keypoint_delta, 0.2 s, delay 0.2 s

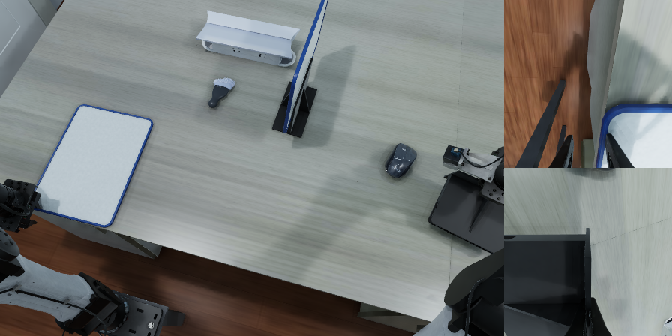R 485 694 266, 13 96 23, 47 -26 84, 4. L -499 789 226, -2 100 5, 19 -5 98, 32. Camera 807, 0 92 40, 100 0 0

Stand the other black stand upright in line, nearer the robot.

R500500500502499504498501496 L491509445495502486509498493
